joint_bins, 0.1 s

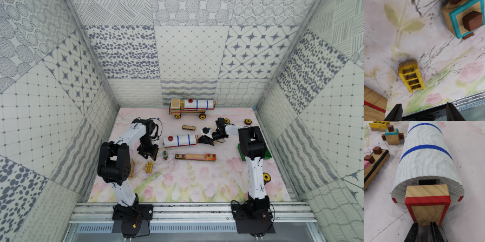R joints 10 136 89 -31 -65 -77, 418 -71 19, -7 91 -42, 100 8 0, 13. L joints -11 103 78 -79 6 8, 260 235 90, -28 -8 -96, -30 -94 16, 50. Camera -112 59 894, 63 -1 -78, -1 -100 0

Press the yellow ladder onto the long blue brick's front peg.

128 128 128 128 128 128 35 128 130 127 127 127 123 145
